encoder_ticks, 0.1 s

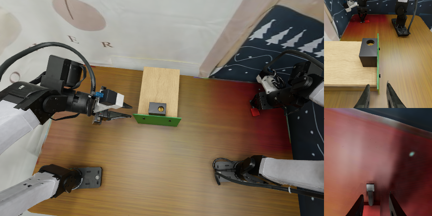R joints -27 92 48 -37 -5 -33, 262 -422 24, 19 2 -98, 12 -99 1, 35. L joints -18 77 49 -42 60 66, 202 89 170, -10 -87 -48, -99 11 1, 23. Camera 85 -3 609, 27 -3 -96, -4 -100 2
1746,3097,2596,1624,1988,1676,35,1839,2926,2606,1573,2731,2800,23

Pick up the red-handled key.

1752,3096,2571,1625,1992,1676,34,1839,2926,2606,1573,2731,2800,24
